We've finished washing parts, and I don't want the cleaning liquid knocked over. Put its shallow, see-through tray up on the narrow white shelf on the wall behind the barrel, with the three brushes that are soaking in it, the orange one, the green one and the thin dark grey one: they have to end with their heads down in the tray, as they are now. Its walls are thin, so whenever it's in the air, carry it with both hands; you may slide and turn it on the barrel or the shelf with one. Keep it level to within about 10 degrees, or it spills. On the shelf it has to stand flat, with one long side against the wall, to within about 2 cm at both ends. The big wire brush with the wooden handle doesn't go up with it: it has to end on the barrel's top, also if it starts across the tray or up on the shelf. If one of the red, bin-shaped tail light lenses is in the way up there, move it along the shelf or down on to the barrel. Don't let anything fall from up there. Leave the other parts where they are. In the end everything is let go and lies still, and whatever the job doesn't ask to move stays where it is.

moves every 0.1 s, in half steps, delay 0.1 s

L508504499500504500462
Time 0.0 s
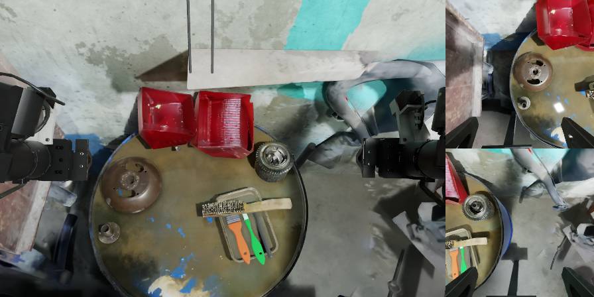C562 R585640325499588547600501501092 L432639322499588547600503497092

L516506501500506500462
L534516501500514500480
L556524500500524502500
L574532501502532502500
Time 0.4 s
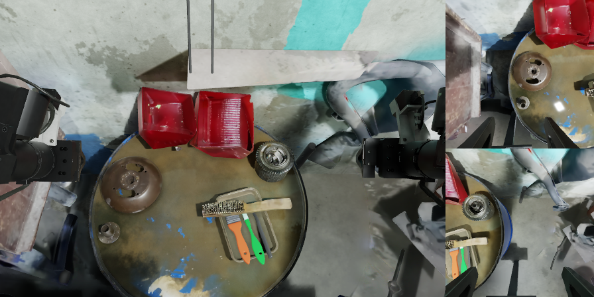C562 R585640325499588547600501501092 L436642321501589546600503492055

L583530504504536502500
L573524507504532500500
L575522509506534500500
L581528508504536500500
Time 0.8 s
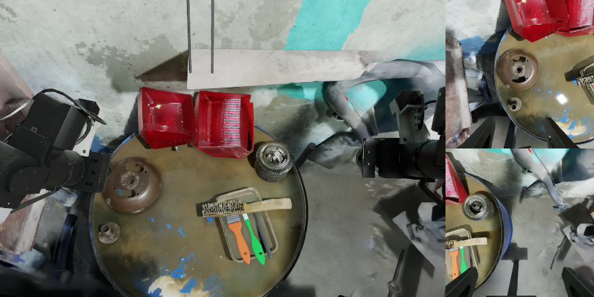C562 R585640325499588547600501501092 L446646321507589546597504477055

L583534506502536502500
L587534508502538502500
L587534508504538500500
L585532506504538500500
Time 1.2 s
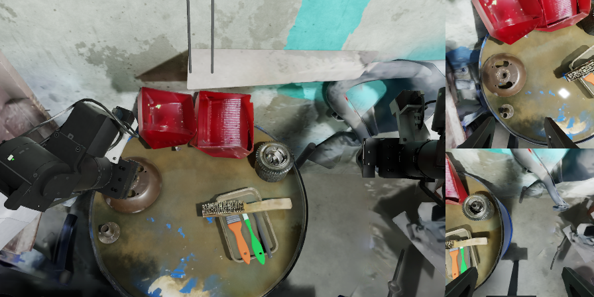C562 R585640325499588547600501501092 L460652322515589544591505459055

L587532504504540500500
L590532503504540500500
L587532504502540500500
L588536504502540500500
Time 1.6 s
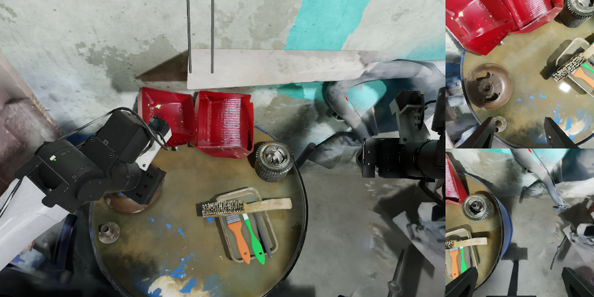C562 R585640325499588547600501501092 L471657322521589541583506444055

L590536501502542500500
L588532500502540500500
L590532499502542498500
L594528501504542498500
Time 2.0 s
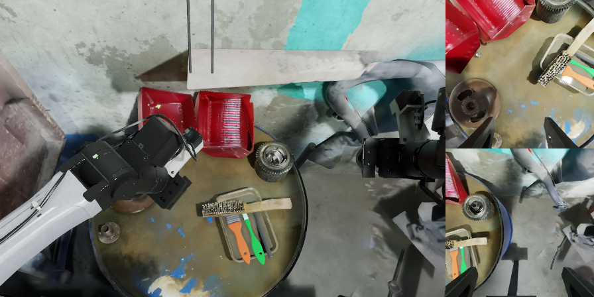C562 R585640325499588547600501501092 L484665322527590534570506428055

L592522501506542496500
L596518503506542494500
L599516505506544494500
L595514505505542492500
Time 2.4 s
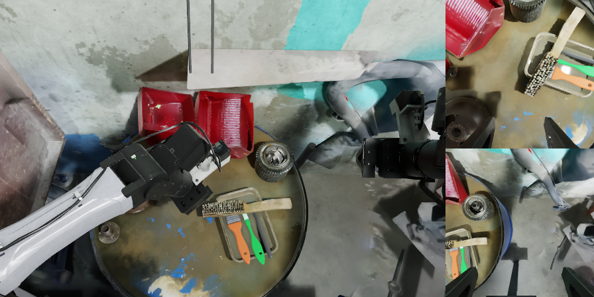C562 R585640325499588547600501501092 L495671322531591529557507418055

L596522501506544494500
L594526497506544494500
L592524497504542494500
L592528497504544494500
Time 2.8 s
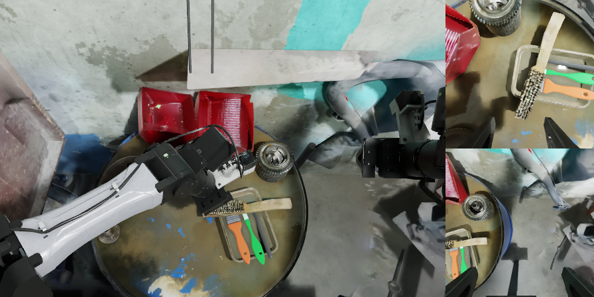C562 R585640325499588547600501501092 L508679323536591522538507408055

L586528498504542494500
L578526496504538494500
L560518496504532494500
L552512494502528494500
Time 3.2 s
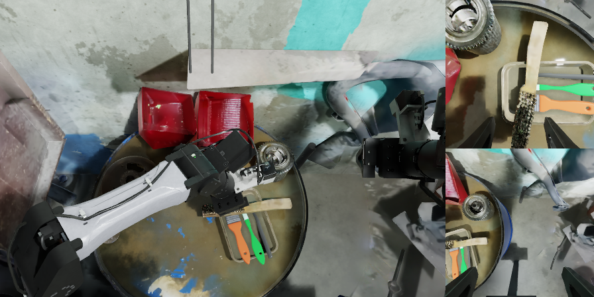C562 R585640325499588547600501501092 L517685323539591516525507403055

L548508494502524494500
L548506494502522494500
L541510491502520496500
L537508491500518496500
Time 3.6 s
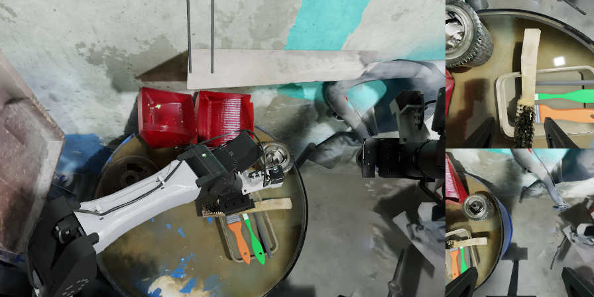C562 R585640325499588547600501501092 L522688323541590513516507401055

L534504494500516496500
L532504494500512494500
L529506492500510496500
L531510490500508496500
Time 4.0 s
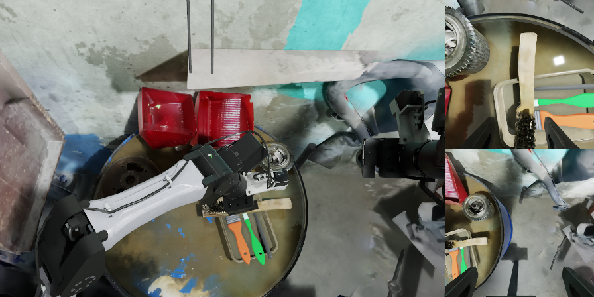C562 R585640325499588547600501501092 L524689324541590512512508401055

L529510492500508496500
L525504492500506496500
L522498494500506496500
L520496495500506496500
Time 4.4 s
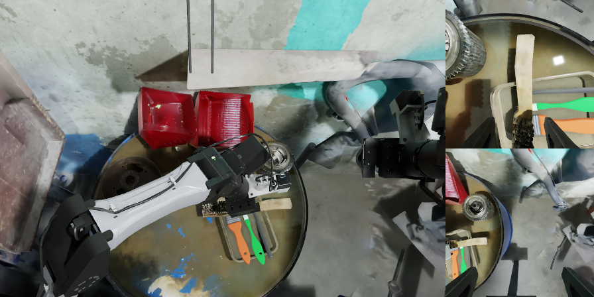C562 R585640325499588547600501501092 L525691323541590512511508401055

L520496495500506496500
L520496495500506496500
L516498495500506496500
L510500495
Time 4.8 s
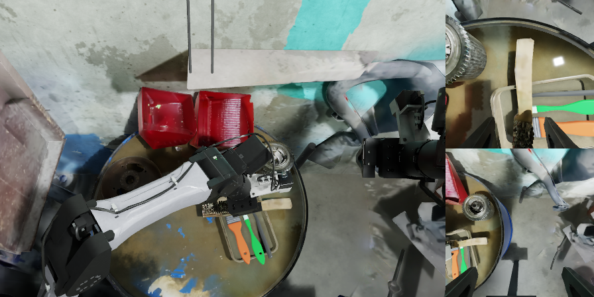C562 R585640325499588547600501501092 L527690323542590511510508401055

L506500498
hold
hold
hold
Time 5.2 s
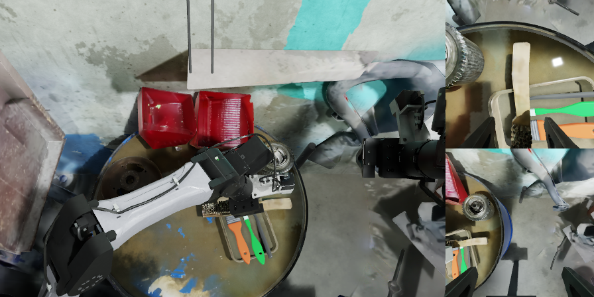C562 R585640325499588547600501501092 L528690323543589510509507401055

hold
L500506500498498502500
L500512500
L502520500496500504500
L500526498496500504500
L502528498496500506500
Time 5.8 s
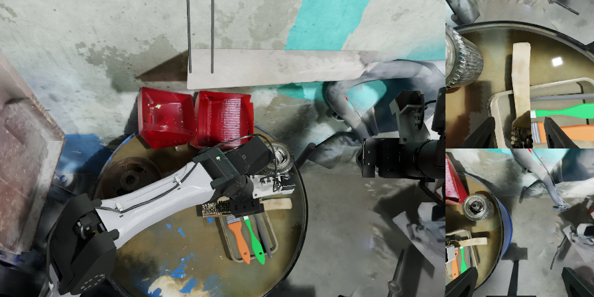C562 R585640325499588547600501501092 L529692323543590510509507401055

L500526498496500506500
L500526498496500504500
L500524498496500506500
L500524498496500506500
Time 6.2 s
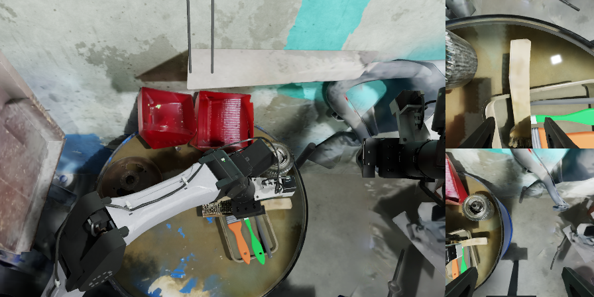C562 R585640325499588547600501501092 L529696323541591508508505400055

L500526500496500506500
L496520496496498504500
L494518496496498504500
L496516496496500504500
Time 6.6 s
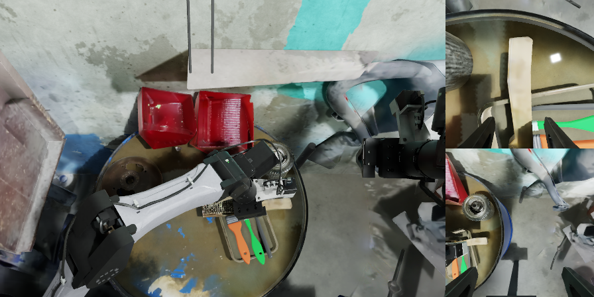C562 R585640325499588547600501501092 L530699323540592507508504400055

L496520496496500506500
L496524496496500506500
L496522496496500506500
L494516496
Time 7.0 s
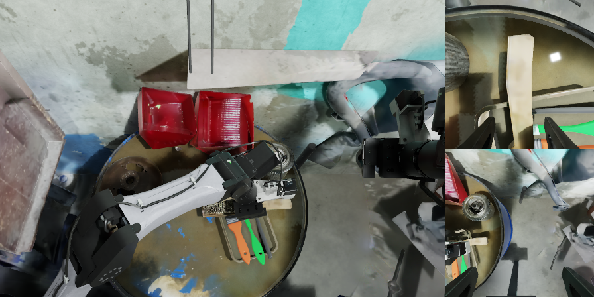C562 R585640325499588547600501501092 L530701323539592506508503400055

L496510496
L494506496
L494504498
L494504498
L494504496
L494504496
L494504496
L494504496
L494504496
L494504496
L496504498
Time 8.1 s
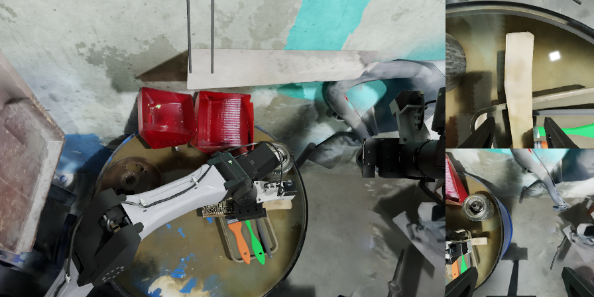C562 R585640325499588547600501501092 L530703323538592505507503400055

L496502498
hold
hold
hold
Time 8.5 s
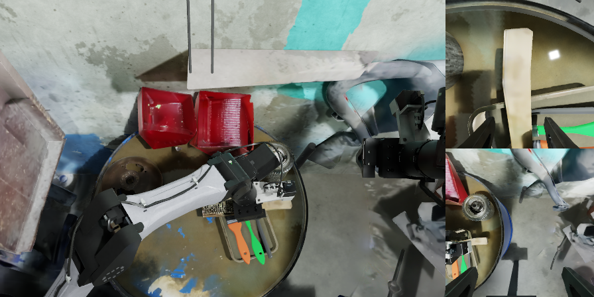C562 R585640325499588547600501501092 L530703323537593505507502400055

hold
R500500500500500500460 L500502502500498500460
R500500500500500500460 L500506502500498500460
R500500500500500500460 L500506502500498500466
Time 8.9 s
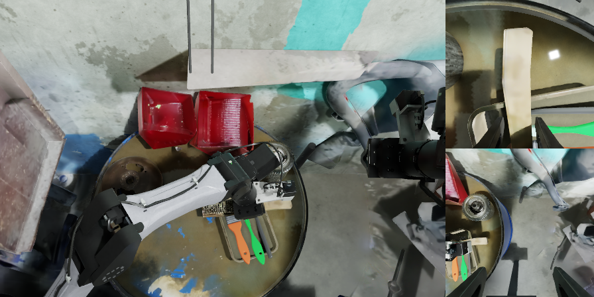C562 R585640325499588547600501501063 L530703323537593505507502400033

R500500500500500500473 L500506500500498500471
R500500500500500500484 L500506500500498500471
L500506500500498500471
L500506500
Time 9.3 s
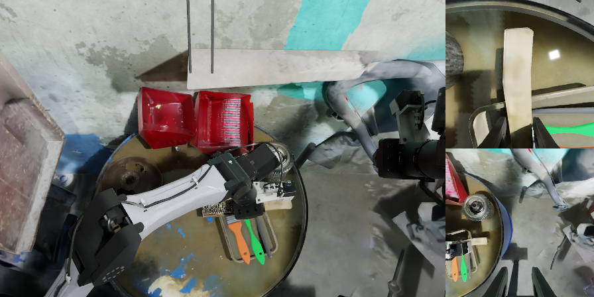C562 R585640325499588547600501501027 L530703323537593505507502400030

L500506500
L500500500
L500494502
L500482502
L500470500
R496502500500496500500 L500452502
R492506501500494502500 L502440502
R478514502502484504500 L494424502502496498490
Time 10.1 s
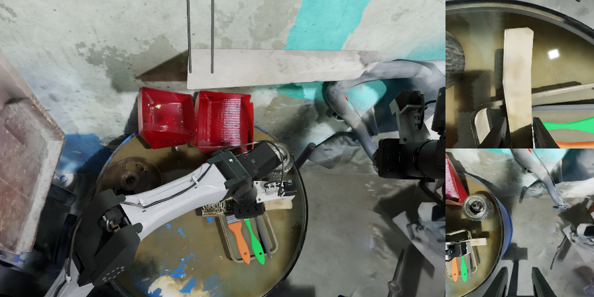C562 R585640325499588547600501501027 L530700322536593505507502400030

R466520502504476506500 L484418499500490500490
R446526504507464510500 L458418495500478500490
R430522505513454511500 L441408494502466498490
R418520506517446513500 L417410494504458498490
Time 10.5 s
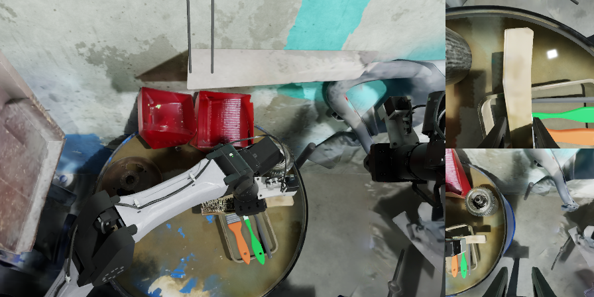C562 R582646325492589544599504510027 L528696322534594504511500401030

R416520508517444515500 L406414497508452495490
R415520510519442517500 L400428499510450493490
R413522510519440517500 L402444507511448491490
R410522509519440517500 L407452517513448489490
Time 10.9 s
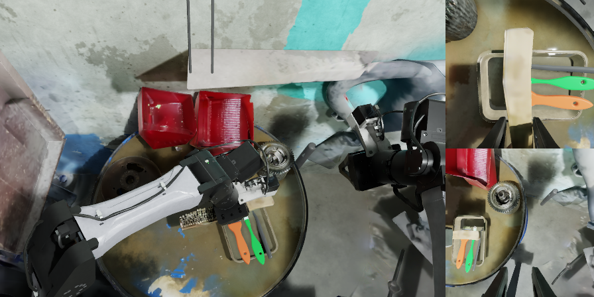C562 R570654326473587542592510538027 L512690315529595509532499405030

R410520507519440519500 L413454520513448489490
R412520506519440519500 L415452518515448489490
R412522506517440519500 L415452516515448489490
R410526507515438519500 L411454513515448489490
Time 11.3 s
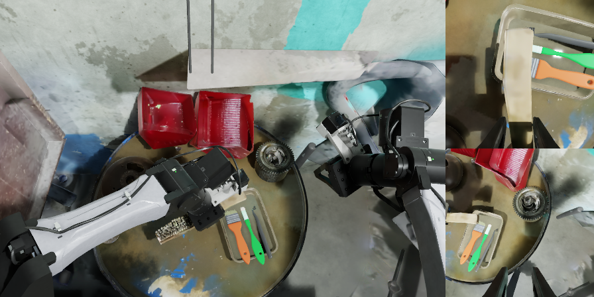C562 R560659327459583538580513559027 L500689314526595515550500413030

R410534509513438519500 L409458513515448489490
R412538506511440519500 L407462513515448491490
R412538502512440521500 L407468513516448493490
R414536502512440521500 L413484512516448493490
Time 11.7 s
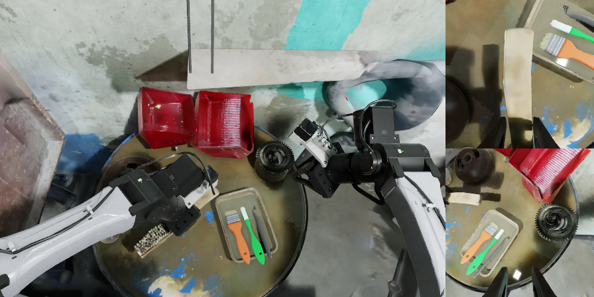C562 R547666330443578526557514581027 L484688312521595522570501429030

R416536500512440521500 L415502512514448493490
R416538498512440521500 L433526513514448493490
R417540494510440523500 L453542517516446493490
R419542492510440523500 L476548524518450493490
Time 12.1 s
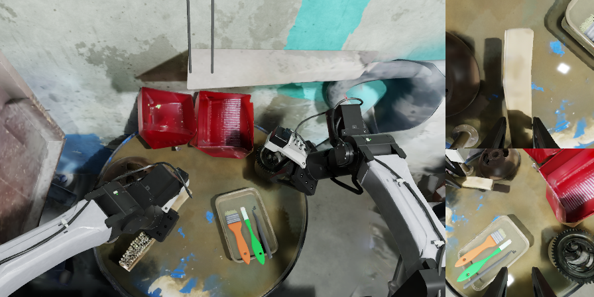C562 R537673332434574514534514593027 L473694310514596525583502444030

R421542492508440523500 L490548529519452491490
R421538494510440523500 L502546530519466491490
R424532498512442525500 L504550528516478493490
R444510498512458521500 L502530526514486495490
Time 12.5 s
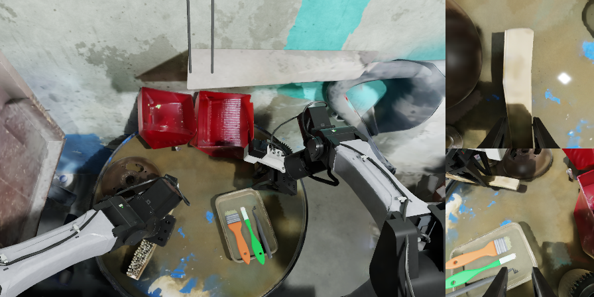C562 R525685332428568493503513599027 L470706310509595529592503461030

R452508496510462521500 L504514526516490493490
R455506493507464520500 L504506526516492493490
R453512493503464518500 L499508520514492495490
R465508485497472514500 L497504516510494499490
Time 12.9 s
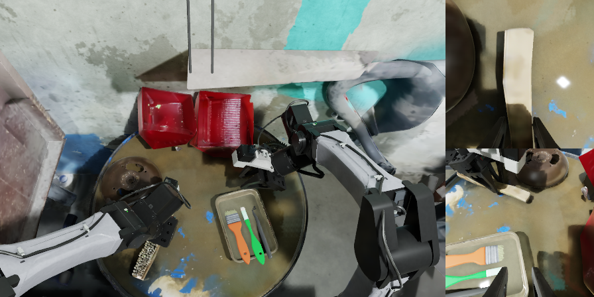C562 R519689335426566485485505599027 L471709311511594532593502463030

R470504480493476513500 L495504516510494499490
R474500478491480513500 L495502516510494499490
R474502478489480513500 L495504514510494499490
R476504474487482511500 L493506513508494499490
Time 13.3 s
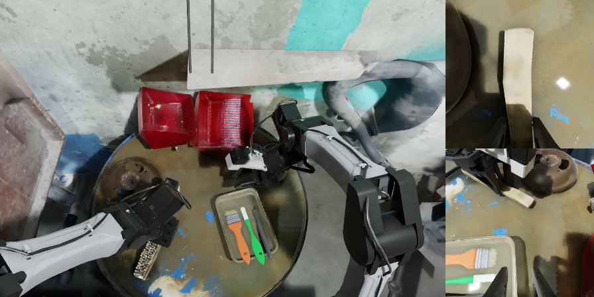C562 R516692335426564480475501597027 L471711312511594532593502463030

R480500473487486509500 L493502513508494499490
R480498475487490509500 L493502513510494499490
R480498475484494507500 L493502513510494499490
R478502478484496507500 L493504513508494501490
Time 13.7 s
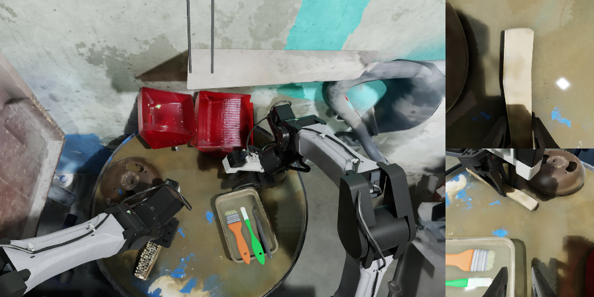C562 R515693335426564478471500596027 L471712312511594532593502463030

R480500479484496507500 L491504511508494501490
R483498481486498507500 L491502511508494501490
R487496483486498507500 L491502511506496502490
R487496485486498507500 L491502509506496502490
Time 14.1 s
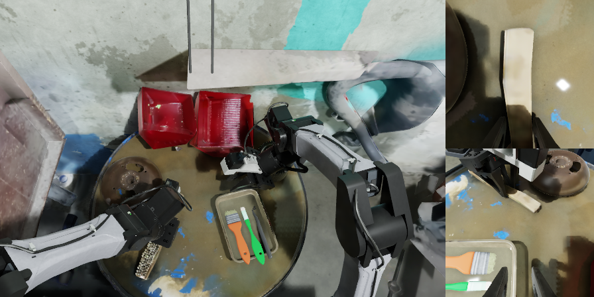C562 R514694334426563476470501595027 L471712312511594533593502463030

R487496483486498507500 L489502509506496502490
R487496483486498507500 L489502509506496502490
R489494485488498505500 L491502509506496502490
R493494488490500503500 L491502509506496502490
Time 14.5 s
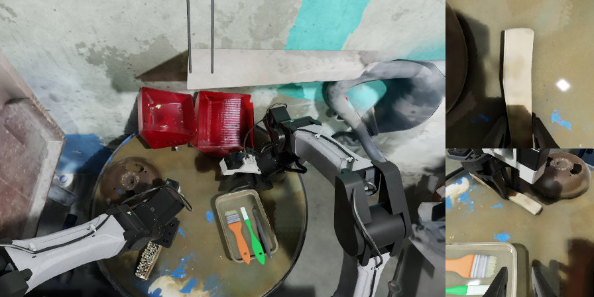C562 R513694334425561474469502595027 L471712312511594533593502463030

R497494492492500501500 L491502509506496502490
R502496494494500500500 L491502509504496502490
R502498496 L491502509504496502490
R502500496 L491502509504496502490
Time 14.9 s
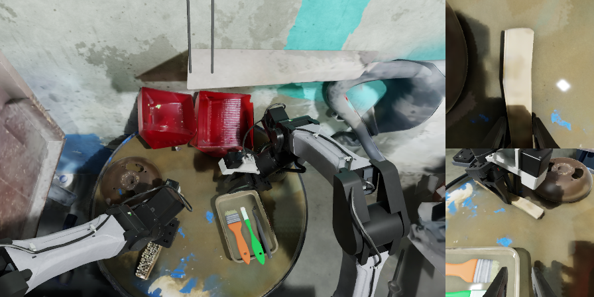C562 R512693333424559472469505595027 L471712312511594534593502463030

L491502509504496502490
L491502509504496502490
L491502509504496502490
R502508500498500498500 L491502509504496502521
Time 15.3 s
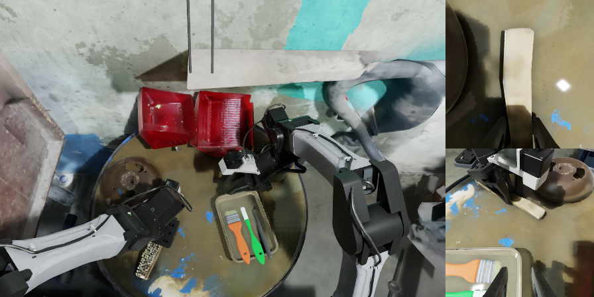C562 R512693332424559472469506595027 L471712312511594534593502463030

R502514500 L491502509504496502521
R504522498496500496500 L492496507504496502518
R504524498494500496500 L492490501
R504526498494502496500 L496478498
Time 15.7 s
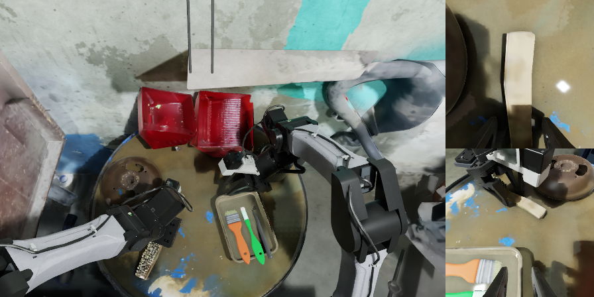C562 R512695332425559471469508595027 L472712313511593535593502464050

R504528496494502496500 L498468496
R504526496494502496500 L500444496
R506530496492502497500 L504420498
R506532496492502497500 L512396501
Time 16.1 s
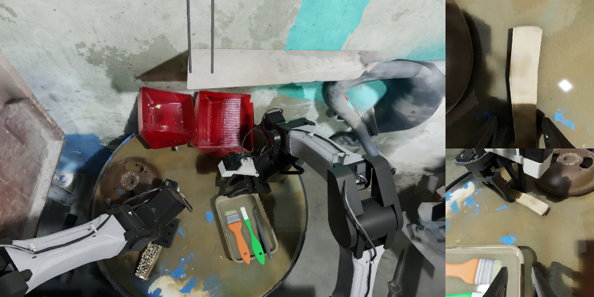C562 R512699332426559468469512594027 L471710312508594533594504465050

R506530496494502496500 L516388505506500496500
R504522496496502496500 L514398499
R504518498 L504424494
R506520498496502496500 L501436490
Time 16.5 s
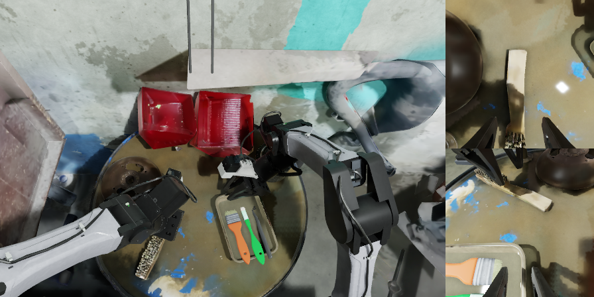C562 R513701331426559467470515594027 L474699313510593535593503465050

R506522498 L501440492
R506522498 L508436495
R506518498496502498500 L508438497504500496500
R506518498 L506442498504500496500
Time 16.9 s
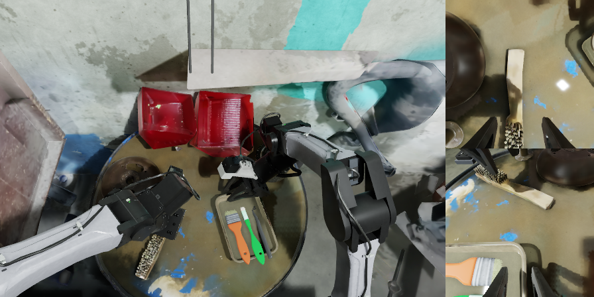C562 R513703331426559466470517594027 L475695313509594534593504465050

R506518498 L506446498
R506518498498502498500 L508446497506500496500
R506520498496502498500 L510446497506500496500
R506522498 L508448497506498496500
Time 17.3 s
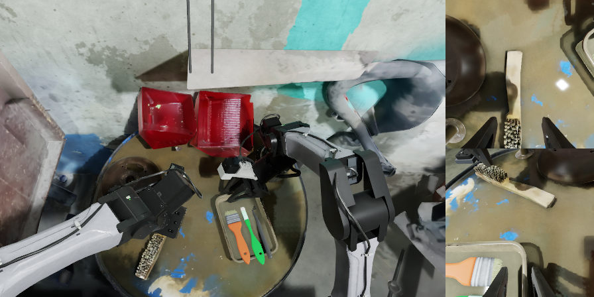C562 R513704331427558465470518594027 L476692312508594534593504464050

R506520498 L504452500506498496500
R504512500 L502458500504498496500
R504510500 L500462500
R504508500 L502462500504500496500
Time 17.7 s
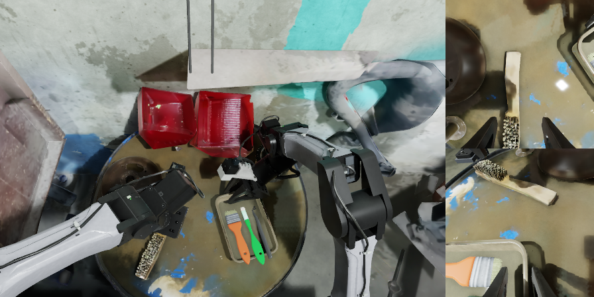C562 R513705330427558464470520593027 L476691312508594534594505465050

R504508500 L502462500504500496500
R504508500 L502464500506500496500
R504508500 L502468502506500496500
R502506500 L500476500
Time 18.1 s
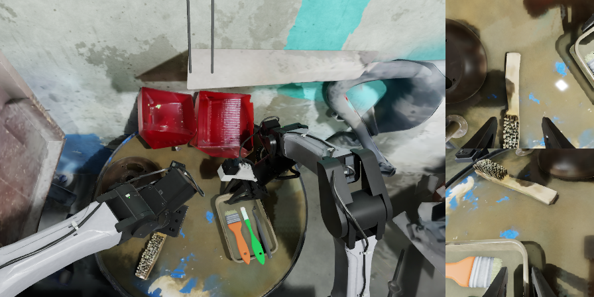C562 R513706330427558464470520593027 L476688313509593535594504465050

L500486500
L500494500
L500500498
hold
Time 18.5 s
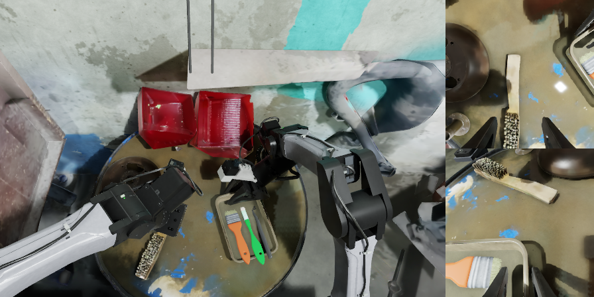C562 R513706330427558465470519593027 L476686312509593536594504465050

hold
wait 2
R500500500500500498474 L502500502500500498470
R500500500500500498474 L502500502500500498470
R502500500500500498492 L502500500500500498485
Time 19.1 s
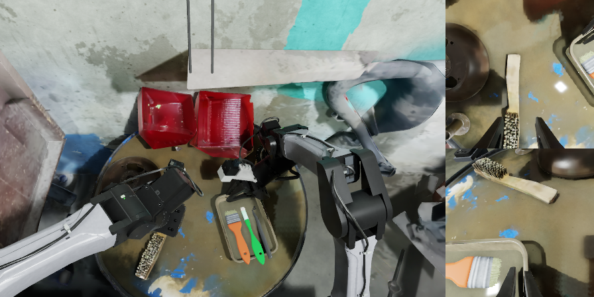C562 R513707330427558465470519594002 L476686312509593536594504465021

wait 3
R498498498
R494500498
R484500501500504498499
R476500504500506498499
